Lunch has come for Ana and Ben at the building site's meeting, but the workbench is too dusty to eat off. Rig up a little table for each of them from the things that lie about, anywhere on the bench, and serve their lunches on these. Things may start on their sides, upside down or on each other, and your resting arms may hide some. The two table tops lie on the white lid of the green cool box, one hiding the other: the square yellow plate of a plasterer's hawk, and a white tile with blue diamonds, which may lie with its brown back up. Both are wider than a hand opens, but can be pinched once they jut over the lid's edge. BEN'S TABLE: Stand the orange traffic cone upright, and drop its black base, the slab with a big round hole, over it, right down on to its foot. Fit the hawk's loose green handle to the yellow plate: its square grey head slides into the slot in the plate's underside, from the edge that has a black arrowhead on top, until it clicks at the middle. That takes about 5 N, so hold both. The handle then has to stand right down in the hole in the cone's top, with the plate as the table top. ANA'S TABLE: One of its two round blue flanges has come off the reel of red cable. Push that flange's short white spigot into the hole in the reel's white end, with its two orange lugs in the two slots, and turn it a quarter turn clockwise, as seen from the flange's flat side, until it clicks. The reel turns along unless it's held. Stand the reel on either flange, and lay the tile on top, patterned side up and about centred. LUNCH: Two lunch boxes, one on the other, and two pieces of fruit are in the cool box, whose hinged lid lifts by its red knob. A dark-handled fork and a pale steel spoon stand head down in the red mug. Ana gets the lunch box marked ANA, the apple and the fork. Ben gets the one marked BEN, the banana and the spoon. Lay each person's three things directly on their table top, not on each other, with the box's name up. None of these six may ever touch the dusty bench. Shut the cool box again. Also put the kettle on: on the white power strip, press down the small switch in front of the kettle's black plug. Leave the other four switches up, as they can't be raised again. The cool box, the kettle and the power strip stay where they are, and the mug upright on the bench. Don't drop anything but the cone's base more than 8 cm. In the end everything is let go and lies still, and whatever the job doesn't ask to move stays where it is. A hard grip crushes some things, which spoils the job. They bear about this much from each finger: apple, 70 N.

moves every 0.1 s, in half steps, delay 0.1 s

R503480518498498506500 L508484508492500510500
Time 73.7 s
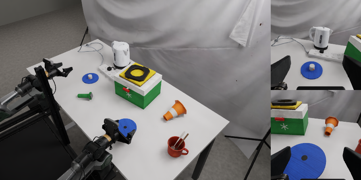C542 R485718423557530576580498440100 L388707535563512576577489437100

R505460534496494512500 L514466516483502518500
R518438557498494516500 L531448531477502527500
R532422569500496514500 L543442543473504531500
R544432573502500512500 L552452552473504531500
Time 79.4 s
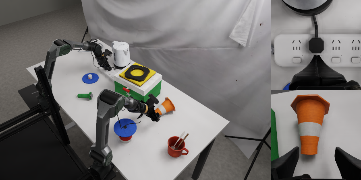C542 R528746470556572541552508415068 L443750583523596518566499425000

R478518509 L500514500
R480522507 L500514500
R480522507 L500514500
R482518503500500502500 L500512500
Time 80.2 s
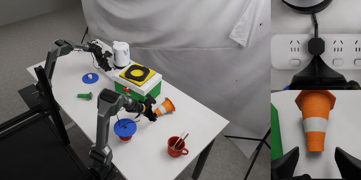C542 R525748472556572541551510414068 L443753583523596518566499425000

R488508498 L500510500
R490506498 L498510500
R494504498 L500510500
L500510500
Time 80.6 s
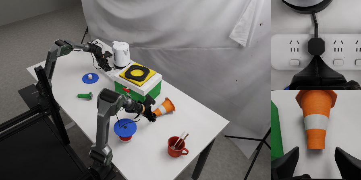C542 R524749472555573541551509415068 L443753583523595519566499425000

L498508500
L498508500
L500508500
L500506500
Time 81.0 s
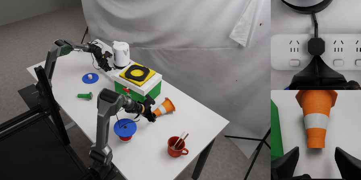C542 R524749471555573541551509415068 L443753583524595519566499425000

L500506500
L500506500
L500506500
L500506500
L500506500
L500506500
L500506500
R514516510 L498478498
R527532521 L498448498
R535540529 L470444489492492506540
R541536533 L443440478486484510540
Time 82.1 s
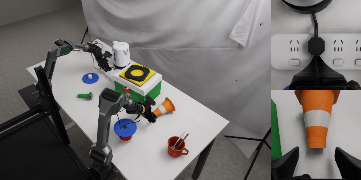C542 R525754473554574540552508415068 L442752582522596518566498425011

R535522527 L445448482488482508540
R526508517 L431468480486478510524
R516498508 L419486472484474514510
R514494506 L421492470484476514500
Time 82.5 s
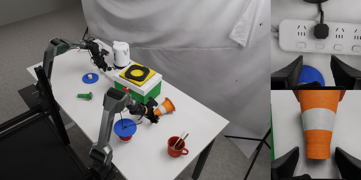C542 R528758476554574540552508415068 L433748578517598512573496432055

R512492504 L419492468484474516500
R512492504 L415490465484474516500
R512494504 L421488468484476516500
R510494504 L423488468486476516500
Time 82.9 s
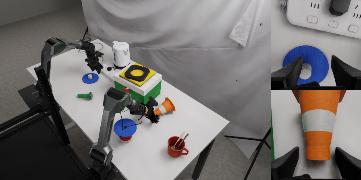C542 R529757476554574541552509415068 L422749572509600505582496442055

R506498502 L427486466486476516500
R502500500500500500461 L447484476490484512500
R500500500500500500461 L466482487494490508500
R500500500500500500476 L480482495
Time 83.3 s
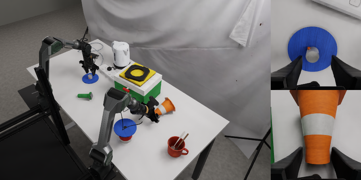C542 R529757477555573541552509415043 L415749568503600499587497450055

R500500500500500500487 L486482498
R500500500500500500488 L486482500
R500500500500500500488 L486482500
R500480500 L488486500
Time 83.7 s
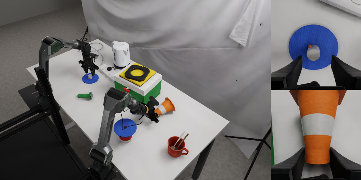C542 R529757477555573541552509415043 L414748568502600499587498451055

R498466500 L494490502
R498456500 L498494502
R498456502
R500456504
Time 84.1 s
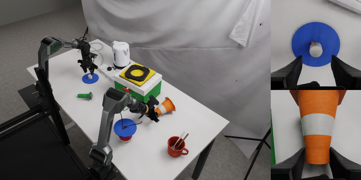C542 R529754476555574539551508414043 L413747568501600498587498451055

R498462506 L504498502
R498464506
R498466506
R496466506
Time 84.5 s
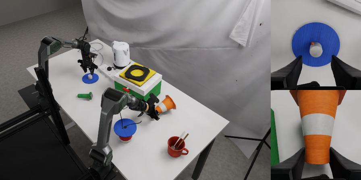C542 R530750476555574539551508414043 L413747568501600499587498451055

R496466508502498502490
R496466508
R496472508
R496478508
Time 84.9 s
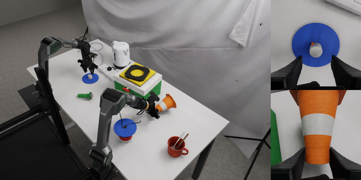C542 R530747475555575538550508414043 L413747568501600499587498451055

R496482510
R498484510
R498484510506498498490
R496484510506498498490
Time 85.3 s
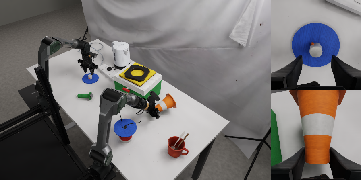C542 R530747476554575538550507414043 L413747568501600499587498451055

R498486508
R496492506
R496496502
hold
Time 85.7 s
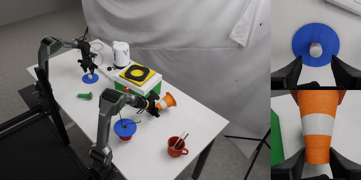C542 R530745476555573540551509414043 L413747568501600499587498451055

hold
hold
hold
hold
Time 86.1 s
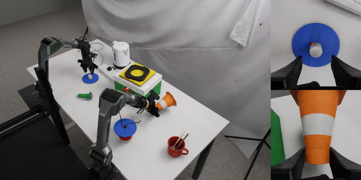C542 R530745477555573541551509414043 L413747568501600499587498451055

L500524502
L500546504
L502564504502500500500
L500576502
L498556500
L498532500
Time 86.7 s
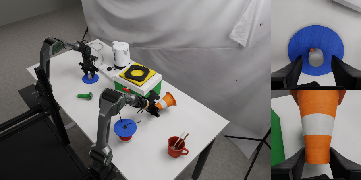C542 R530745476555573541551509414043 L413756569501600500587499452055

L498516498
L498510498
L496510496
L496510496
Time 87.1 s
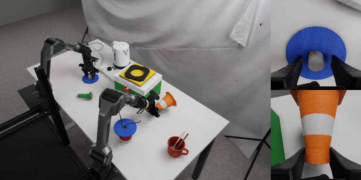C542 R530745476555573540551509414043 L413757569502600500587498452055

L496510496498498500463
L498506498498498500463
L500504498500500500477
L500502500500500500489
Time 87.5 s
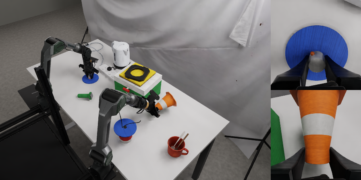C542 R530745476555573540551509414043 L413758569501600500587499452030

L500500500500500500489
L500500500500500500489
L500470500
L498438498
L498414498
L500396500
L502422502
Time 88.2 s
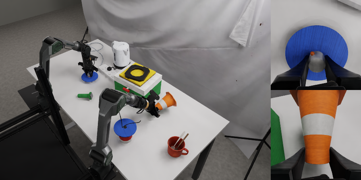C542 R530745476555573540551509414043 L413749569501600499588499452030

L502454502
L502476500
L502482500
L502482502
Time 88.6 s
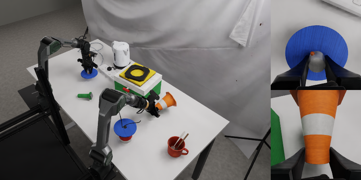C542 R530745476555573540551509414043 L413745568501600499588499452030

L502482502
L502486502
L502490502
L500494502
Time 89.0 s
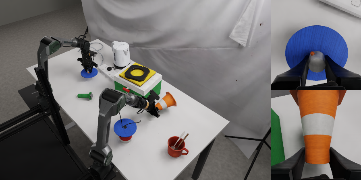C542 R530745476555573541551509414043 L413743569501600500588499452030

hold
hold
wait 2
R524474501500506492490 L488472502508496494490
R546444499503510482490 L476442503514494488490
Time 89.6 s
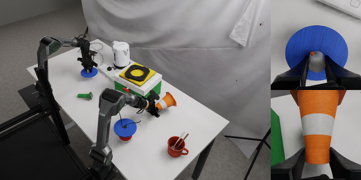C542 R530745476555573540551509414043 L413742569502600501588498452030

R570406500509520472490 L458410499525492481490
R582380500513526464490 L444398494531490479490
R572370516525526469490 L436396488535490477490
R553370530535526477490 L434398484539490477490
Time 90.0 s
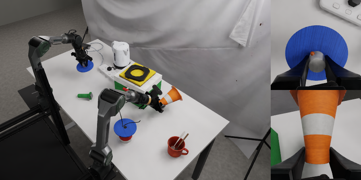C542 R540730478570561538543506410043 L405724568513598516590495457030

R527384549544518487490 L433406476539490477490
R506396564548512495490 L433412472541488477490
R488412574550506504490 L433422466541488479490
R480420577550502506490 L435428462543490479490
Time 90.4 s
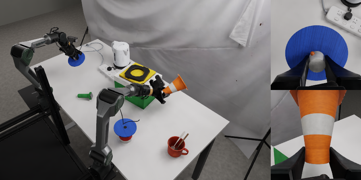C542 R543713487575548545535528411043 L393708562523589539592492462030

R472432575548500509490 L439440460543490483490
R466442575546496513490 L443450460540490485490
R472462559534494511490 L461466473530492489490
R468468559532492513490 L467476479526494491490
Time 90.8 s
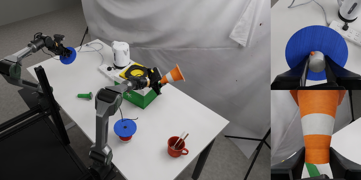C542 R538703498573540556533551421043 L383698555528577558594491466030

R464468563534490515490 L471482481524494493490
R470472555528492513490 L478488487520496495490
R462470559528490515490 L492494496512498496490
R456470563530490517490 L500496504508500498490
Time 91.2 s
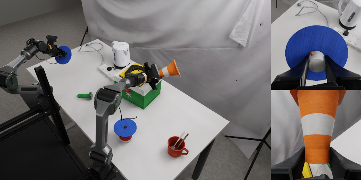C542 R532698506568536564530566431043 L379695551529569566594492468030

R462476553526490515490 L502500508
R456476555526488517490 L504500508
R450474559527486519490 L504500508
R459478549524490517490 L504500508
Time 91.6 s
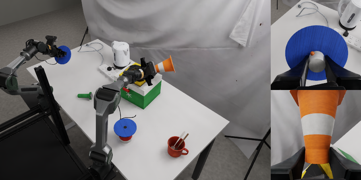C542 R525694514561532572525579444043 L379696551529569567594492468030

R450476553523488519490 L502500508
R444476554523486523490 L502500506
R453478547521486519490
R445480548521486523490
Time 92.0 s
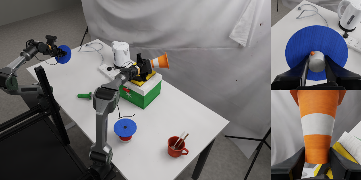C542 R516690521553529580519588456043 L379695552529567568594492468030

R440480550523484525490
R449482544517486521490
R441480544519484523490
R437478546519484525490
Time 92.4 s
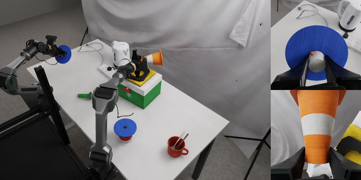C542 R507687527544526586509594467043 L379695552529567568594492468030

R445484540517486525490
R437484540515484524490
R431484542515484528490
R443486536513486522490
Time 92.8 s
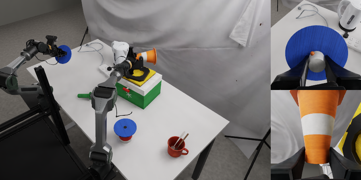C542 R497685533534524591496597476043 L379695552529567568594492468030

R437486536513484526490
R431486536513482532490
R443488530509486524490
R433490530509484528490
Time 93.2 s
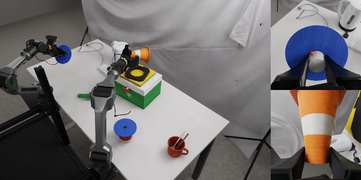C542 R487683537523522595483597482043 L379695552529567568594492468030

R427492532509484532490
R439494526507486528490
R433494528507484532490
R427496528507482536490
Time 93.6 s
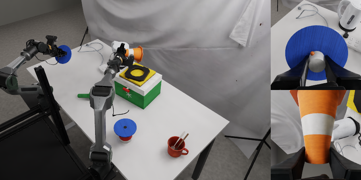C542 R477682541513521597469594483043 L379695552529567568594492468030

R441496524505486530490
R433500522503484532490
R423502524501482536490
R439500518501486530490
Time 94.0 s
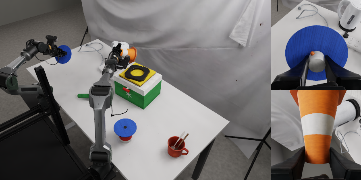C542 R467683544503521598453587483043 L379695552529567568594492468030

R433504520497486534490
R425508520495484536490
R443506516495488528490
R436514514491486530490
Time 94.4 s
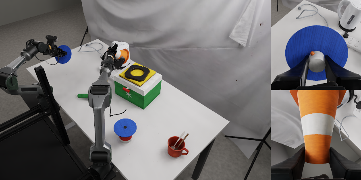C542 R456685546491522597439576477043 L379695552529567568594492468030

R430522514489484534490
R425530516487486540490
R421540516485484544490
R424550514481486545490
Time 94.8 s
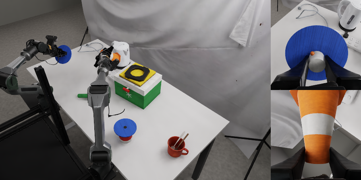C542 R445690548479526594428561467043 L379695552529567568594492468030

R428556512477488545490
R438562510475492545490
R442568508473494541490
R462548507481494527490
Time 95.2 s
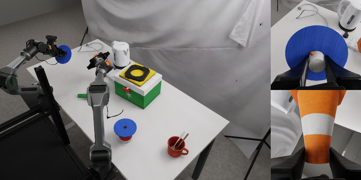C542 R434701549468533589417536457043 L379695552529567568594492468030

R470552505479496525490
R474560503477498525490
R478552503479500523490
R482564503477500523490
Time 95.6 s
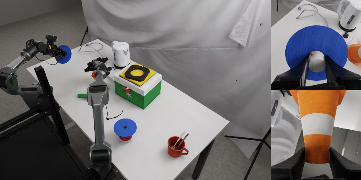C542 R430711549463540584414519453043 L379695552529567568594492468030

R484570502477500521490
R486568502477502521490
R492562502481502517490
R496548504488502514490
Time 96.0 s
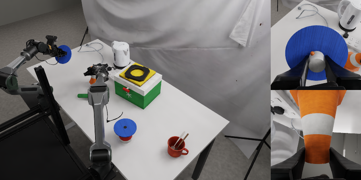C542 R428723548460547579412505452043 L379695552529567568594492468030

R498536504494502510490
R498528504496502508490
R498522502498500506490
R500524502
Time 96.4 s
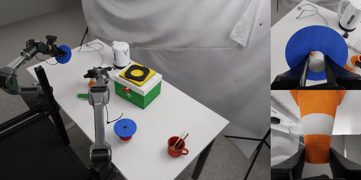C542 R427727548458547578412501452043 L379695552529567568594492468030

R502526502
R502526502
R502526502
R504526504
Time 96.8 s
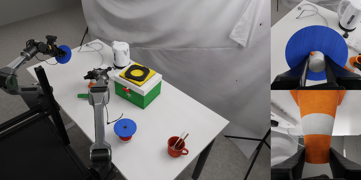C542 R426730548457547577413501451043 L379695552529567568594492468030

R504520504
R504516504
R504510502
R504508502
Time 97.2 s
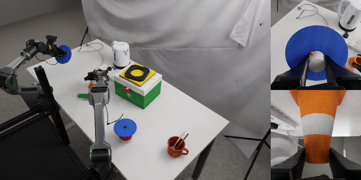C542 R426732548457547577413501451043 L379695552529567568594492468030

R504508502
R504508502
R504506502
R504506502
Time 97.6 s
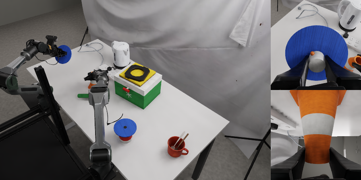C542 R426732548457547577412500452043 L379695552529567568594492468030

R504506502
R504504500
R502504500
R502504500
R502504500
R502504500
R502504500
R502504500
R502504500
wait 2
R502502500498500500520
R502502500498500500520
